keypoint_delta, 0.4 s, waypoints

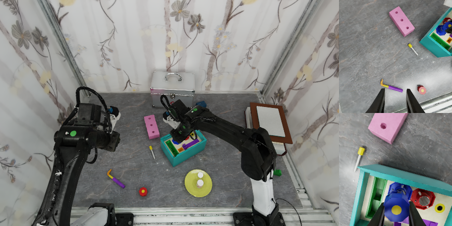R 39 765 473, -24 95 22, 70 1 71, 34. L -211 618 368, 17 86 49, 95 -1 -32, 31. Camera 881, 0 78 63, 100 0 0

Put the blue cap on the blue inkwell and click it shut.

R501502503524501528476500479 L500500500496500501504500498
